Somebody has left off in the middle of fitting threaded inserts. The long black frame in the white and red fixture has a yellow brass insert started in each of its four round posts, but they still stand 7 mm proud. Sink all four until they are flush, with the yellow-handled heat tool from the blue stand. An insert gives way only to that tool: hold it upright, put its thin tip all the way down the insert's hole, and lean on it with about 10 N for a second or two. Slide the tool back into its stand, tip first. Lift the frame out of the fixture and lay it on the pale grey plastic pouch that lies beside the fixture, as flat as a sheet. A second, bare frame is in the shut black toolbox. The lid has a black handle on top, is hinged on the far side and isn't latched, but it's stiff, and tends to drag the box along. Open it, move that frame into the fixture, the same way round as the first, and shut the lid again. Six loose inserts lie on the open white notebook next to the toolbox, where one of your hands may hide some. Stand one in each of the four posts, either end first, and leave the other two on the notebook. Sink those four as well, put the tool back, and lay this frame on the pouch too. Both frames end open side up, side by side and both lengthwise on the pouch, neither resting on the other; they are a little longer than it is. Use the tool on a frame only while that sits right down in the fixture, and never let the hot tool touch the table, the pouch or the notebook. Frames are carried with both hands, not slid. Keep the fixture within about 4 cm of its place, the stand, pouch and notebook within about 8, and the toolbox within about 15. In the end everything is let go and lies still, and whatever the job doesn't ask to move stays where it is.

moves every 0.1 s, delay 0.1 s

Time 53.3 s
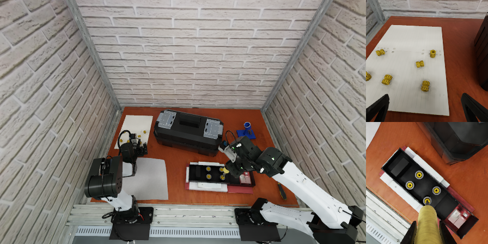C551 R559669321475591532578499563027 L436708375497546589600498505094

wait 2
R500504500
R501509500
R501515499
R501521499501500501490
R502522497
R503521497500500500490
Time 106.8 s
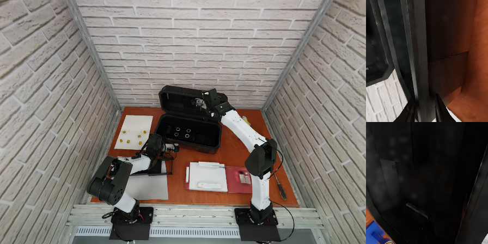C551 R552653413523549584509413548000 L478700378521552583486586450024

R504497507
R504497506
R503497504
R502496503
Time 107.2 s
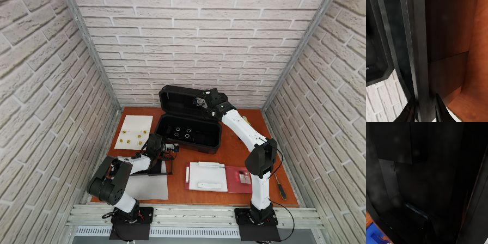C551 R553653414522550584510413549000 L478700378521552583486586450023

R500496502
R500496501
R500496501
R500496501
R500496501
R500496501
R500496501
R500496501
R500496500
R500496500
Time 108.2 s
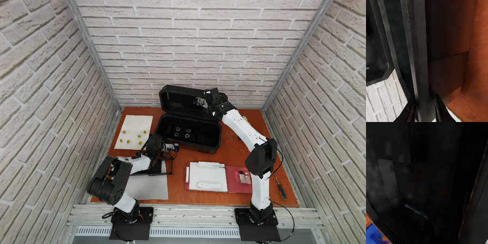C551 R554653415521550584510413549000 L478700378521552583486586450023

R500497500
R500497500
R500498499
hold
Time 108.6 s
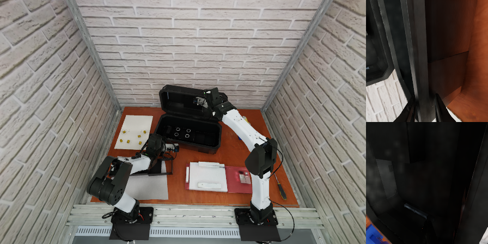C551 R554653415521549584510413548000 L478700378521552583486586450023

hold
R500498499
R498499493 L500501499500499499508
R497500487
R495501480 L500501499500499499517
R495503472 L499501500500499499517
R490507464496499500500 L496493488500499498515
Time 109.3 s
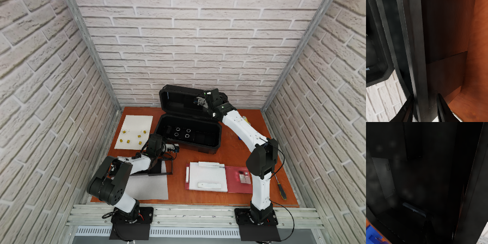C551 R555652414523547585511411545000 L479700378521552583484585450034

R485513459494498501500 L491484476500498497505
R487516467493498500500 L491483477500498497500
R487523469491499500500 L494469485501498496500
R487527470490499500500 L496466492500497497500
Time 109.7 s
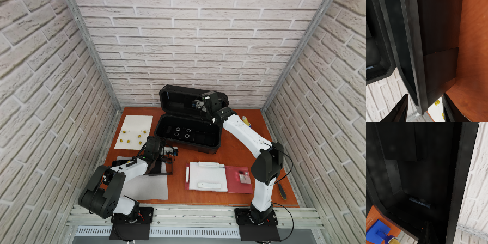C551 R551651407521545586512411544000 L477696372521552583484585451043

R487531469488499500500 L496466493499497497500
R483536464486498500500 L499465503498493492500
R482538460484498500500 L499473510496489487500
R484543457482498500514 L499484513492484483500
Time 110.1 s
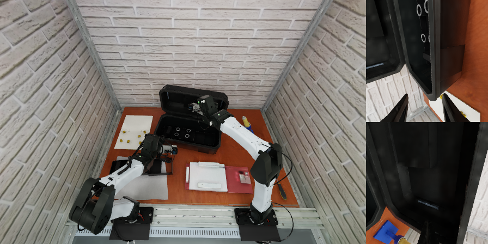C551 R545655402519549585515413547000 L477686371522552582487585450043

R487544455481498500505 L499492513490482479500
R492543457480498501500 L499497515489480477500
R495541458478498501500 L499497516489479476500
R497536460477497502507 L499496518490478475500
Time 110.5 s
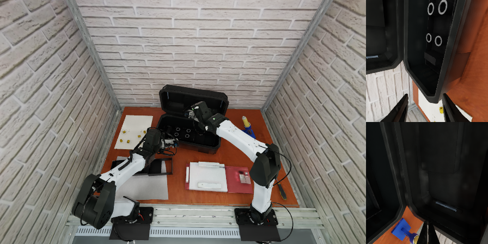C551 R541662395517557580517418554001 L478685373520557580505581441043

R499533461475496503508 L499494519491477475500
R500530462474496503508 L499494520491477475500
R501527463474496504505 L499495520491477475500
R503528463474496503506 L499495520490477475500
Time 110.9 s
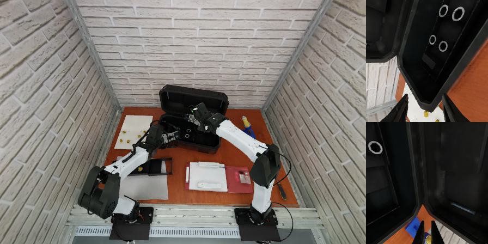C551 R539667389511569572521428566010 L480686378518563576533569435043

R504534462472496503500 L498496519490476475500
R508535462471497502506 L497496520490476475500
R509534462471497502500 L497496519490476474500
R508535461471497502506 L497497519490477474500
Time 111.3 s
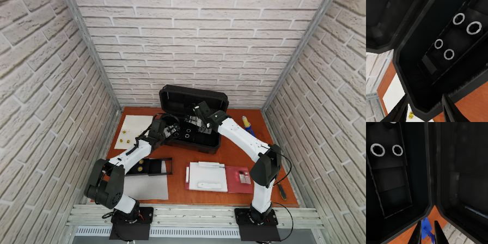C551 R539669385505578562523438575016 L481686382516567573555555437043

R507538460470496502505 L498497519490477474500
R507538460470496502507 L499497519490477475500
R507538461470496502500 L500498519490478475500
R506539463470496502505 L500498519490478475500
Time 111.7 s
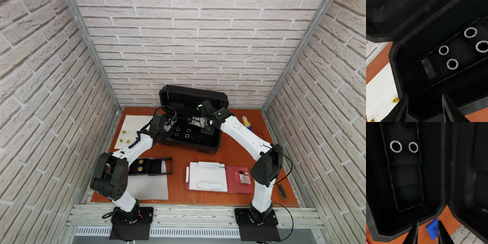C551 R540672381499586551524451584024 L482686387516571568575536445043

R505541464469496501500 L499499518490478475500
R505542465469496501500 L499500518490477475500
R506542465469496501500 L499501517490478475500
R506544468470496501500 L500505518489479477500
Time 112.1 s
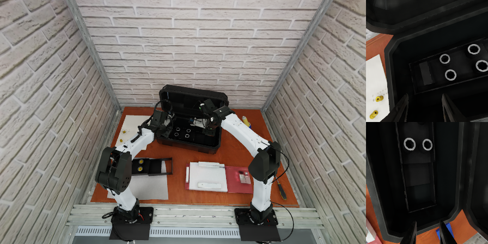C551 R541678380494593537526465590027 L483687391519574564589514457043

R506545471471496500500 L499508520488480479500
R505543473474496500500 L500515521487485486500
R504539472475496499500 L500520520487489492500
R504532471477496499500 L499521516488492496500
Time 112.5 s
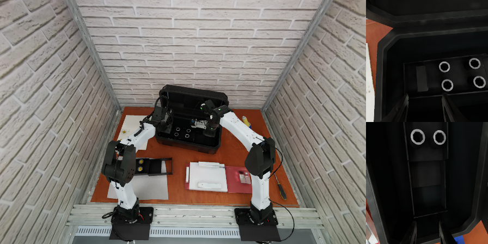C551 R543688380491597524526479594027 L484692397522579557595495470043

R503527471479496499500 L497519512490494498500
R504526471480496499500 L495515509492495498500
R504525471480497499500 L495511509494495498500
R504525471481497498500 L495509509495495498500
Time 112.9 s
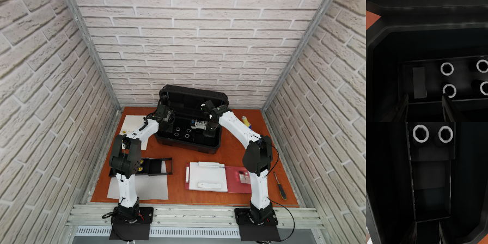C551 R543691381489597520525483595027 L485697398521584550596493472043

R504524471481497498500 L495508510496495499500
R504523470481497498500 L495508510496495499500
R504523471481498498500 L494508510496495499500
R504523471481498498500 L494508509496495499500
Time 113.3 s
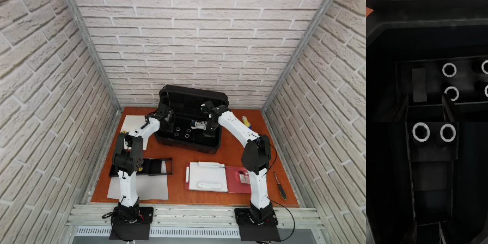C551 R543693382488598517524486596027 L485700400520587546596493472043

R505521469481498498500 L494506508497495498500
R504519468482498498500 L494503507499495498500
R504517468482498498500 L494501507499495498500
R504517468483498498500 L494500507500495498500
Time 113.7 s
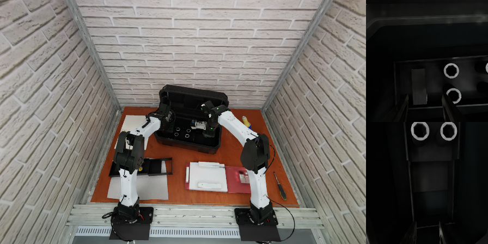C551 R543694382488598516525487596027 L485702400519588544596493472043

R504517468483498498500 L494500507500495498500
R505516470484498497500 L494500507500495498500
R506513474486498497500 L495500507500496498500
R506510478489499496500 L497500505500497499500
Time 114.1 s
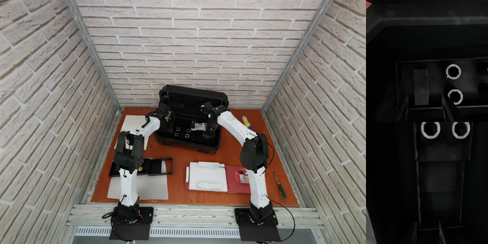C551 R542696379487599509524494597027 L484702401519588544596492475043

R505505484493499497500 L499500502
R504502490496500498500
R504501494
R502499498
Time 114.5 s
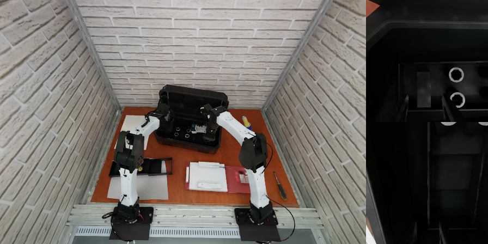C551 R543698375489599502523501597027 L484702402519588545597491477043

R501498500
R500497501
R500497502
R500497502
R500497502
R500497501
R500497501
R500498501
R500498501
R500498501
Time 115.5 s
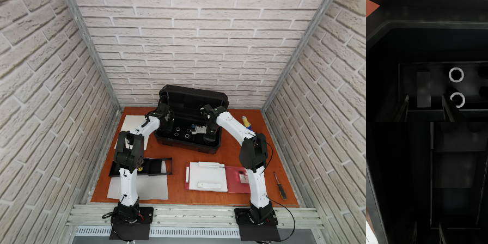C551 R544699374490599500523502597027 L484702402519588545597491477043

R500497501
R500497501
R500497501
R501510503 L501510502
R501520504 L501519503
R501526505 L501526503
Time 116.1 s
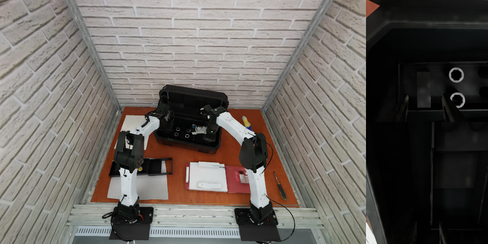C551 R544700374490599500523502597027 L484702402519587545597491477044

R500522507 L500526501
R499519508 L500524499
R500519507 L500518499
R500519506 L500516499
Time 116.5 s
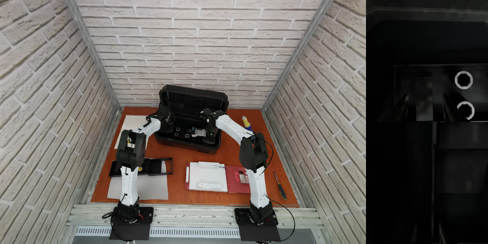C551 R544706374490599500523502597027 L484708403519588545597491477044

R500518505 L499515498
R500517505 L499516498
R501518504 L499516497
R501518503 L500516497
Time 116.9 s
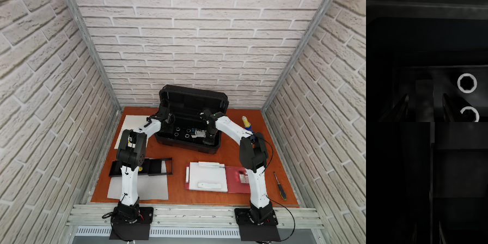C551 R544709375489599502523501597027 L484710404519587546597491477044

R502519503 L499516496
R502518502 L499514496
R502516502 L499512496
R502514501 L499510496
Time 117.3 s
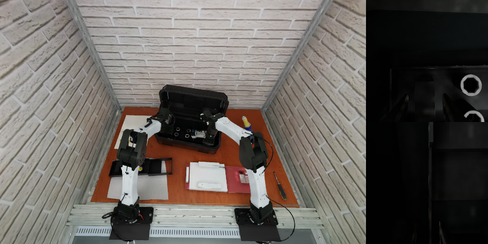C551 R544711375489599503523500597027 L484712404519587546597491477044

R502514501 L499510496
R502514500497499498500 L499510495
R502513500498499498500 L499510495
R502513500 L498509496
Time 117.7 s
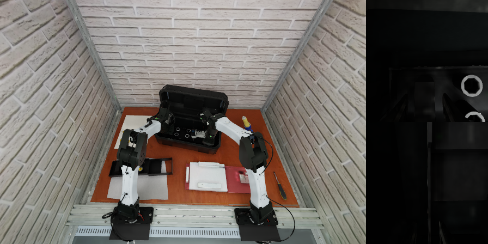C551 R544712375489599502523500597027 L484713403519587545597491477044

R501510500 L499505498
R501506501499500499473 L500502499500500500460
R501502500499500500473 L500500500501500500460
R500500500500500500490 L500499500501500500478
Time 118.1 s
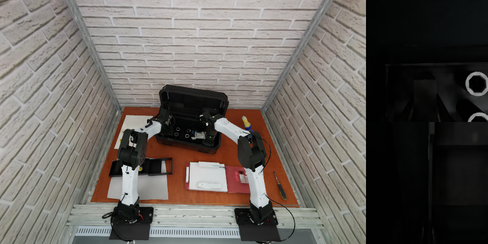C551 R544714376490599502523501597007 L484715403519588544597491477023

L500499500500500500478
L500499500500500500478
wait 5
R499488497500500501498 L500486498
R499477495500500502498 L500472496501500502490
R499459493500500504498 L499450493501500503490
R499442490501500506498 L498429490502500505490
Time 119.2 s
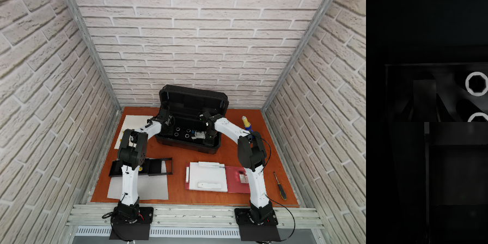C551 R544714375490599501523502597003 L484714402518588543597491477023

R498426491503500507498 L499408492504501506490
R500435496506500505498 L500418497507501504490
R500432495506500505498 L501416496507501504490
R506444486504500504498 L505431484505500504490
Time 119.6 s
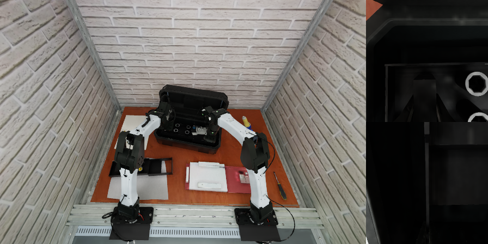C551 R544700374485599500523503597003 L483698400514589543597496478023

R512447478503500504498 L510435476504500504490
R520458471504499503498 L518447465505498502490
R525468467505498503498 L522457460506498502490
R521478473505497502498 L519469466506497501490
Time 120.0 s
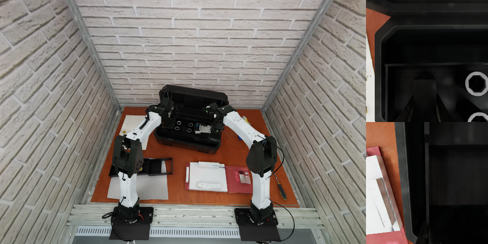C551 R547690367482598500522504598003 L487686393511590543598498478023

R520485476505497502498 L518477468506497501490
R520489477505496502498 L518479470507496501490
R521489477506496502498 L518479470508497501490
R523485477507496502498 L521476469509497501490
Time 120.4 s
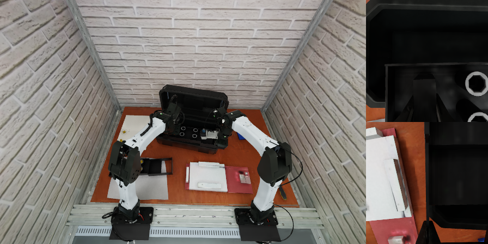C551 R555689357482598498519505598003 L494685381510590542598498482023

R524485477508496502498 L521475469510497501490
R525486475508496502498 L522476468510496502490
R517487484507497502498 L515478478509498501490
R516487484507497502498 L514479478508497502490
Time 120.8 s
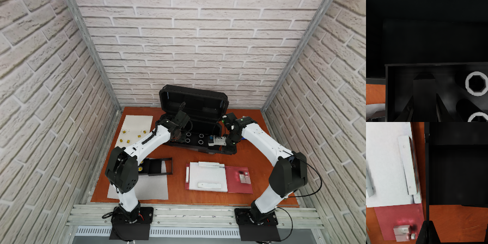C551 R563688348482598499515503599003 L501684370509589544599498485023

R517489481506497502498 L514480475508497502490
R522491473505497502498 L518482466507497502490
R515489480505497502498 L513482473507497502490
R515490480505497502498 L512483473507497502490
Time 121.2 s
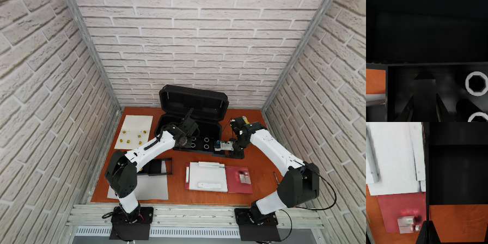C551 R571687341482598501513501599003 L508683361507588546599498488023

R517492478505497502498 L513484471507497502490
R521493472504497503498 L517486464506496503490
R514491479504497502498 L512485472506497502490
R513496479504497503498 L510489473506497502490
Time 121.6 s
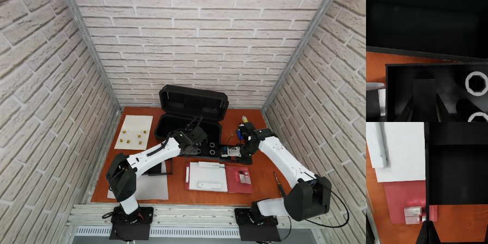C551 R578687334483599502509500600003 L515683351506588548600498491023

R514502478504497503498 L510493473506497503490
R517506473504497503498 L514498468506497503490
R518512473504498503498 L517506468505498502490
R518519474503498502498 L517515472505499502490
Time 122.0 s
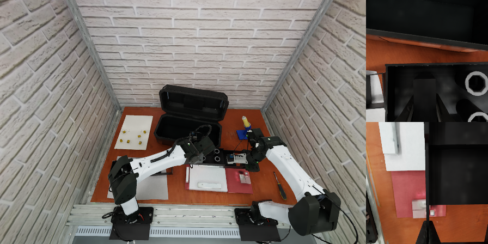C551 R583689326482598503507498600003 L520684342504587550600499494023

R515524476503499502498 L515520476504499502490
R513525481503499502498 L513521480505500502490
R510523486504499502498 L510518486505500503490
R508520490505499502498 L508515490506500502490
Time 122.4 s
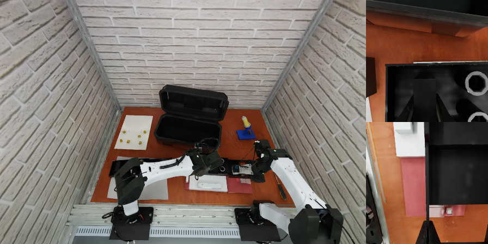C551 R590699316482598501506500600003 L526694331504587549600499494023

R506516493505499502498 L506510493506500502490
R505512496505499502498 L504507495506500502490
R502505499505499502498 L502500499506500502490
R499505502504499502498 L499500502506500502490
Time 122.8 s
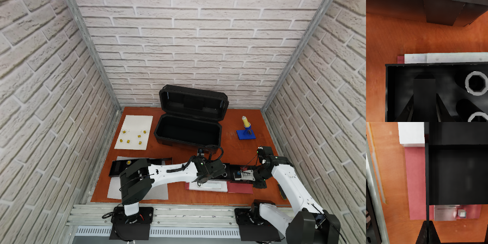C551 R593705313482598502506499600003 L529700328504587549600498494023

R498505503504499502498 L497500503506500502490
R497507502504499502498 L497502503505500503490
R497507502503500502498 L497501503505500503490
R498507502503500502498 L498501503505500503490
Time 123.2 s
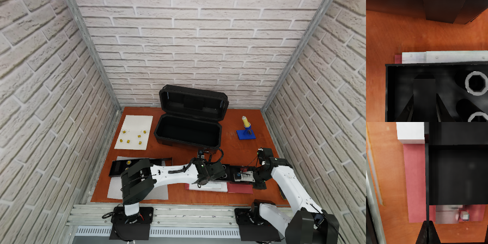C551 R593707312481598502506499600003 L529702328504587550600499494023

R498507503503499501498 L497502504505500503490
R498506503503499501498 L497502504505500503490
R498503503503499501498 L497499504505500503490
R499500503503500501498 L497496504505500503490
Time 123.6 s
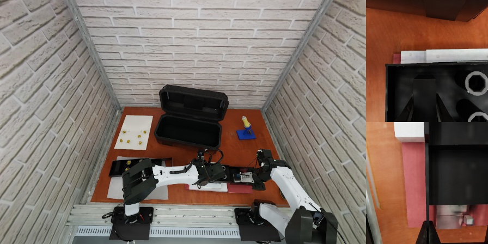C551 R593709312481598503506498600003 L529704328504587550600499494023

R499499502503500501498 L497495503504500503490
R498499502503500501498 L497495503504500503490
R498499502 L497495503504500503490
R498498502 L497494503504500503490
R499498502 L498495503504500502490
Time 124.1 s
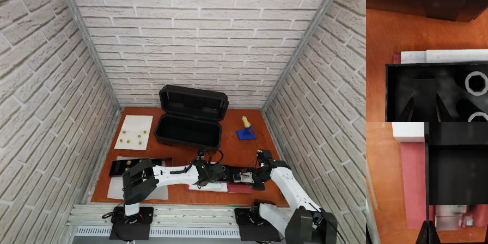C551 R593710313481598504506497600003 L529704328504586551600499494023

R499498501 L498495503503500502490
L498496502
L498496502
L498497501
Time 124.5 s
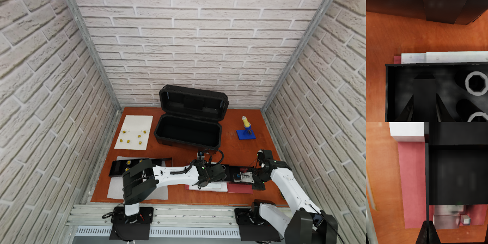C551 R593710313481598506506495600003 L529704328503585553600500494023

L498498501
hold
hold
hold
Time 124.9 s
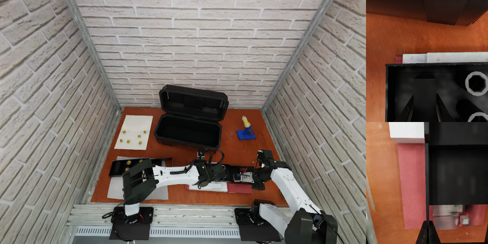C551 R592709313480598506506495600003 L529703328503585553600500495023

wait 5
R501502498 L500502499
R502504497500499500498 L501504498501500500490
R502507497 L501507498
R502509497 L501510498
R501511498 L500512498
R501512499 L500514499
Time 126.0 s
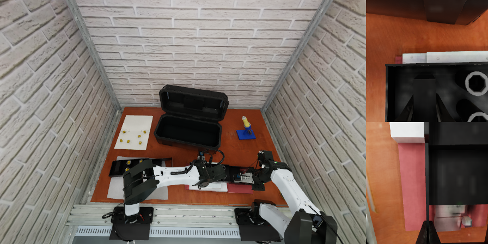C551 R592711313480598507506495600003 L529704328502585553600501494023

R501510499 L500512498
R501508499 L500510498
R501506497 L499509496
R500506495 L498509494
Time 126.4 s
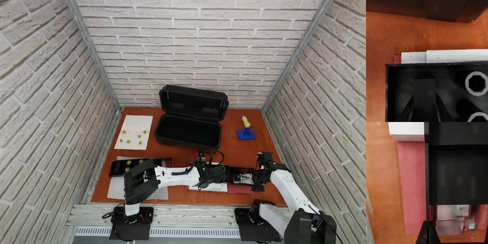C551 R592712313479598507506494600003 L529705328502584554600501494023

R500506494 L498508493
R500505493 L498507493
R501504497496499499498 L498508497498499499490
R501505499493499500498 L499510500495499500490
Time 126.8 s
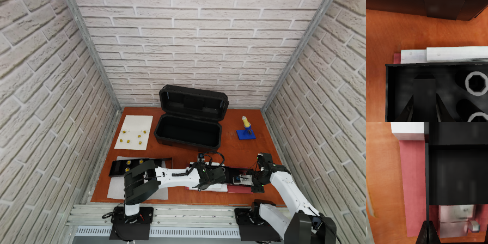C551 R592713312480598508506494600003 L529706327502584554600501494023

R502505500492499500498 L499511501493499500490
R502505501494499499498 L500512501493500499490
R502505501496499499498 L501512500494500499490
R502503500 L501508499496500499490
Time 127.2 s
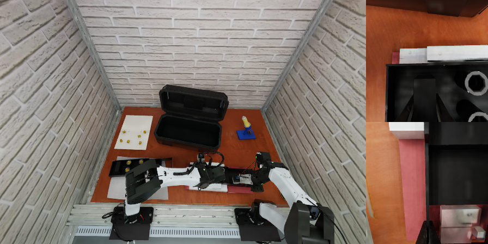C551 R592715312479598502506499600003 L529708327501586552600502494023

R502503500 L501508499496500499490
R502502500 L501507499497500499490
R502502500 L501507499497500499490
R502502500 L501507499497500499490
R502502500 L501506499497500499490
R502502500 L501506499497500499490
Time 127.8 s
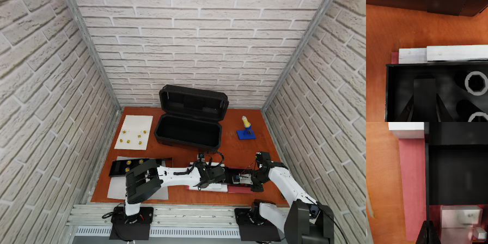C551 R592715312479598501506500600003 L529708327501586551600502494023

R501502499 L500505498
R501502499 L500505498
R501502499 L500504497
R500502498 L500504497
R500502498 L499504497
